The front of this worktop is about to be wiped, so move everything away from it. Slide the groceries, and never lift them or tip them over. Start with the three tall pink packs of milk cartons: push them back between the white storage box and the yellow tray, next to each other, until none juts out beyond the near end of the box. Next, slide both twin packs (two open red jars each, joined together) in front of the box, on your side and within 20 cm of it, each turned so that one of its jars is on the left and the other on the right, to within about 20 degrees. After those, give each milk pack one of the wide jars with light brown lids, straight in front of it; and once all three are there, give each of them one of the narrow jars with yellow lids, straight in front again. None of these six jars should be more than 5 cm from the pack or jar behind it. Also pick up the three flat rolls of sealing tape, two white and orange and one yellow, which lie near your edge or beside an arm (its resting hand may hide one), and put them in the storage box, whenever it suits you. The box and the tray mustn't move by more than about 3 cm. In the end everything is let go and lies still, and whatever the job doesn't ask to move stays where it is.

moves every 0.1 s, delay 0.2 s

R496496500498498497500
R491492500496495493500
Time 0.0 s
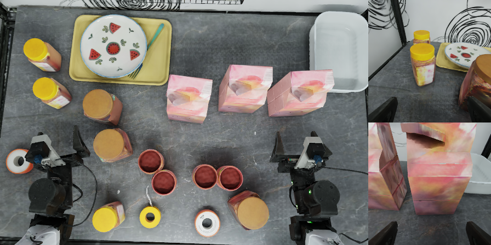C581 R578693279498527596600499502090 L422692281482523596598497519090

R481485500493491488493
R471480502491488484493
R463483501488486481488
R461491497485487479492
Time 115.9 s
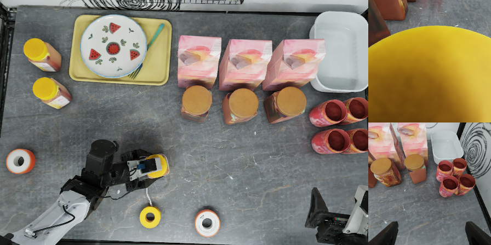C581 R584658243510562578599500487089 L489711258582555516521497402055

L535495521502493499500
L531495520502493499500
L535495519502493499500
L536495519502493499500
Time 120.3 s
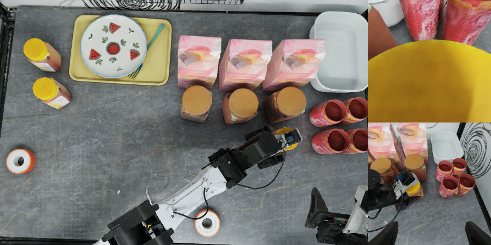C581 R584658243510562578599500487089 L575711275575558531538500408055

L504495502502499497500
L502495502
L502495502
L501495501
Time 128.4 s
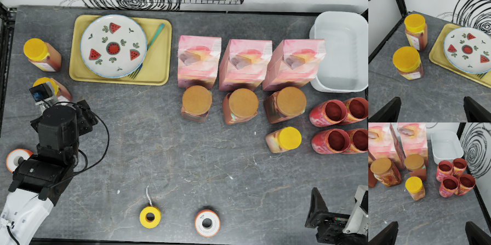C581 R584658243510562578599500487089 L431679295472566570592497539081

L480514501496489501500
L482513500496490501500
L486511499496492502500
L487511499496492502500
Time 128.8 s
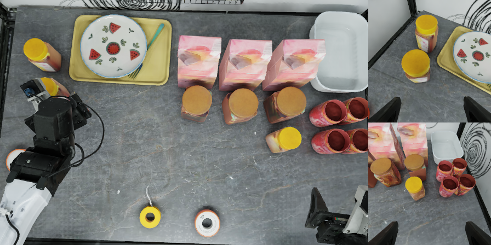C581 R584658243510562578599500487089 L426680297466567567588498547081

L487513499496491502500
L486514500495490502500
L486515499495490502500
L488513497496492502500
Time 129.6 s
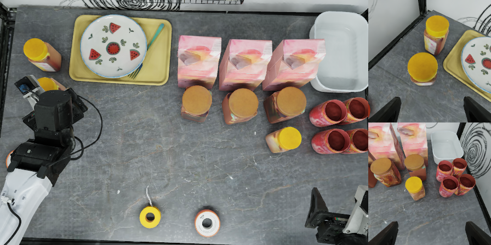C581 R584658243510562578599500487089 L422682299460567562583498556081

L493510496496497503500
L494509497496497502500
L496507498497498502500
L498503499
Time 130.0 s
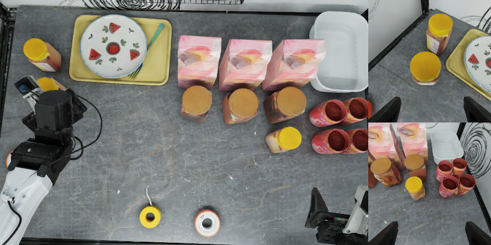C581 R584658243510562578599500487089 L421683299459568561582499557081

hold
hold
hold
hold
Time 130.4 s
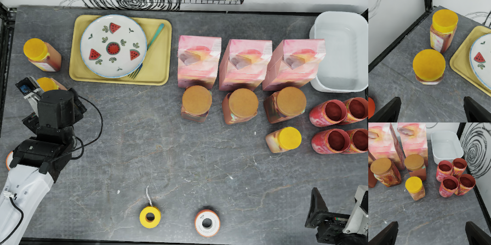C581 R584658243510562578599500487089 L420685298456569558581502558081

L496509507
L491518513
L486529519
L486535523
L493526519502503499500
L495527519502504498500
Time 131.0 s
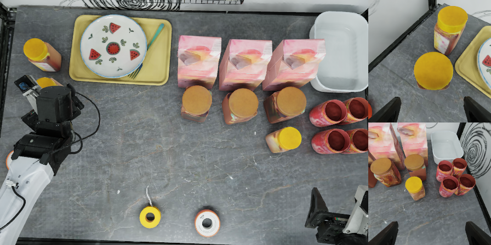C581 R584658243510562578599500487089 L416690301454569556579503561081

L495529519502505498500
L494532517502505498500
L495531514501505499500
L498525511501505499500
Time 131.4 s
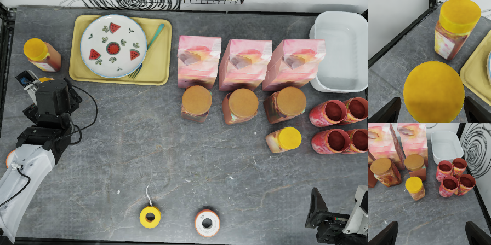C581 R584658243510562578599500487089 L412698307454568556579502562081

L499520511502505499500
L501515507501505499495
L503511504501504499495
L505508501500504499494
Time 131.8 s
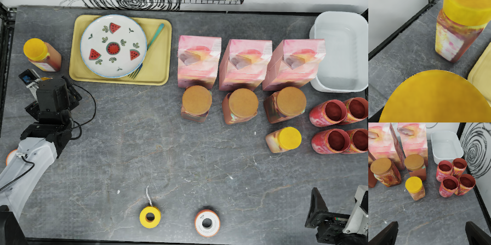C581 R584658243510562578599500487089 L409705310454568557579502561081

L506508500500504499494
L505509499499504499494
L505509498499504499494
L505508498498503499494
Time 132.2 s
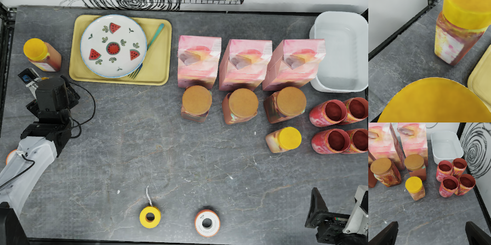C581 R584658243510562578599500487089 L409705311454567558579501561072

L504505500499502499494
L503502501500502499494
L501500501500501499494
L501500500500500500494
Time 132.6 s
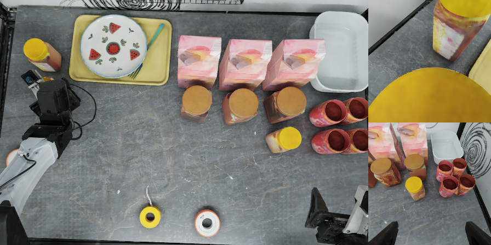C581 R584658243510562578599500487089 L410708310456568558581501559063

L500499500500500500494
L500499500500500500494
L499499499500500500494
L500499499500500500494
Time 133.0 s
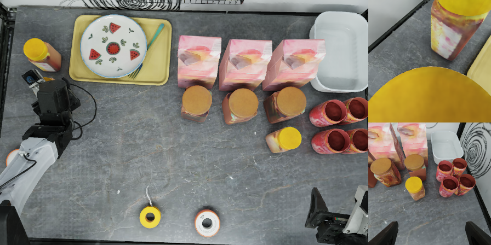C581 R584658243510562578599500487089 L410708311457569559581501558055

L500499500500500500495
L500499500500500500495
L510503496500501500507
L519506492500503500500
L530506486500505500500
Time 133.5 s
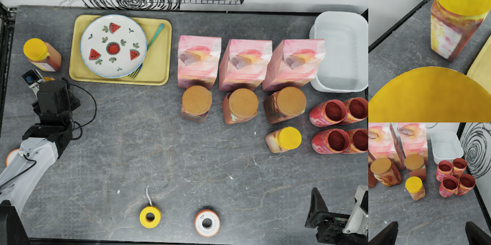C581 R584658243510562578599500487089 L410708311457568559581501558055

L543506481498507500500
L539506482497507499500
L539506482497507498500
L537506481497506498500
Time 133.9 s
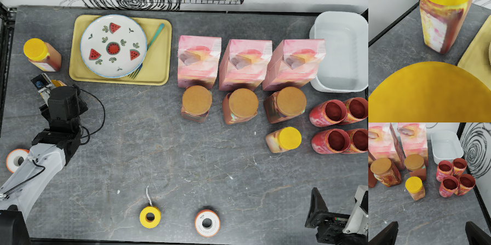C581 R584658243510562578599500487089 L418708308458566563584501555055

L530506483496504498500
L536506482496506498500
L539506481496506498500
L532506481496505498500
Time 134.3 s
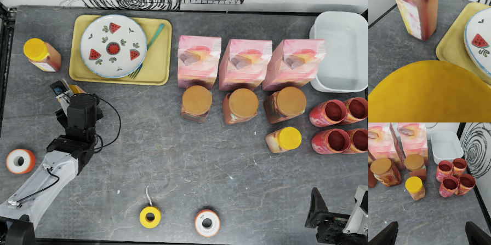C581 R584658243510562578599500487089 L428708305462566566587501549055

L536506481496506498500
L537506480496506498500
L530505482496504499500
L535505481496505499500
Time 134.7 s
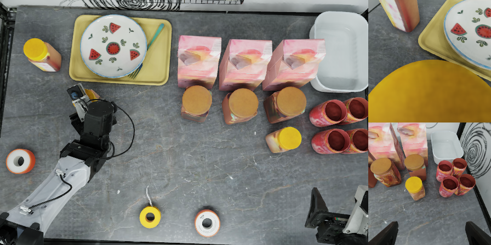C581 R584658243510562578599500487089 L438708302467565568590501543055

L537505480496506499500
L529505482496504499500
L533505481496505499500
L534505481496505499500
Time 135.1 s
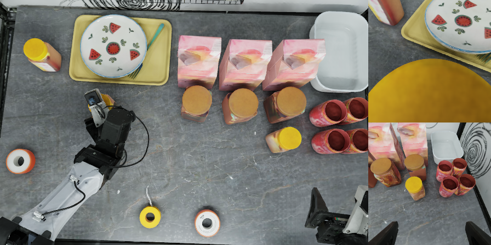C581 R584658243510562578599500487089 L449708299472566570593501537055

L529504483496504499500
L534504483496505500500
L537504484496506499500
L530504487496505499500
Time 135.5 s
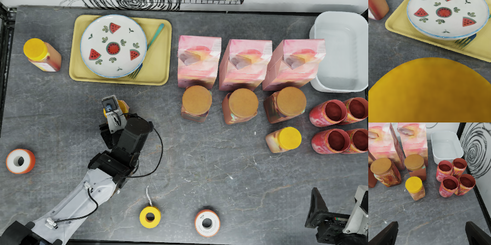C581 R584658243510562578599500487089 L459708295476566571595501532055

L534504488497505500500
L536503489497505500500
L531503490498504500500
L535503488498505500500
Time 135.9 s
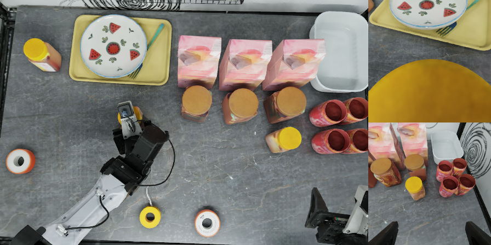C581 R584658243510562578599500487089 L469708291480567572597501525055

L536503488498505500500
L529503491498503500500
L533503489498504500500
L536503488498505500500
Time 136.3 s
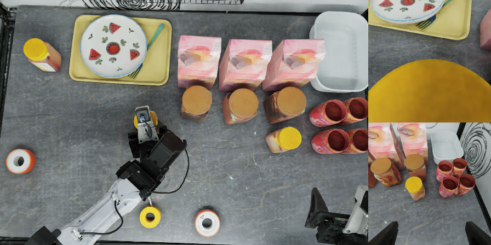C581 R584658243510562578599500487089 L480708288485567573598501518055

L529503490498503500500
L534503490498505500500
L536503489498505501500
L530503491498504501500
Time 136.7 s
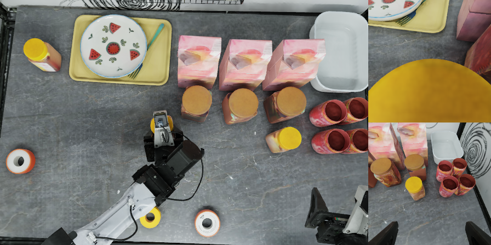C581 R584658243510562578599500487089 L490708285490567574599501513055

L535503490498505501500
L536502489498505501500
L529502492498503501500
L533502491498504500500
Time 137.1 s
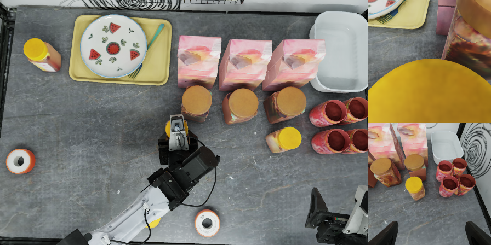C581 R584658243510562578599500487089 L501708282494567574600501507055

L536502492498505501500
L530502494498504501500
L535502493498505501500
L537502492498505501500
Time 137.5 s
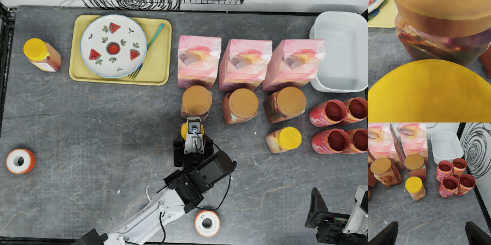C581 R584658243510562578599500487089 L511708281498567574600501501055

L531502495499504501500
L534502494499505501500
L534502494498505501500
L530501496499504501500
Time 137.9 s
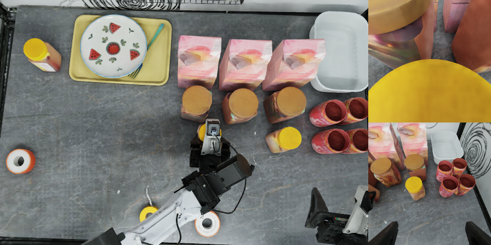C581 R584658243510562578599500487089 L522709279503567574600501496055

L529501495499505501500
L525501494498504501500
L525501496499504501500
L523501496499504501500
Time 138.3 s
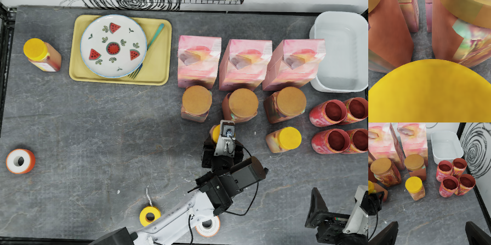C581 R584658243510562578599500487089 L531709279506567574600501491055

L517501495499503501500
L515501496499503501500
L513501496499503501500
L514501496499503501500
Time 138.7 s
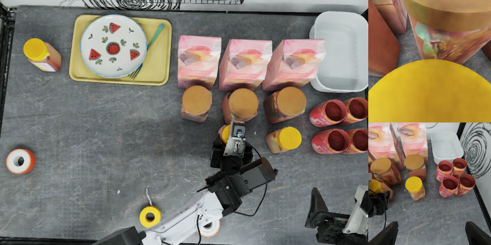C581 R584658243510562578599500487089 L537709278508567573599501488055

L514501496499503501500
L514501496499503501500
L513501496
L509501496
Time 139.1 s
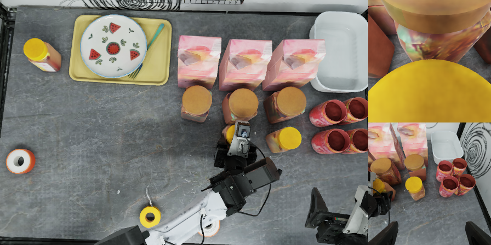C581 R584658243510562578599500487089 L540709278509568573599501487055

L507501496
L505501496
L505501496
L505501496
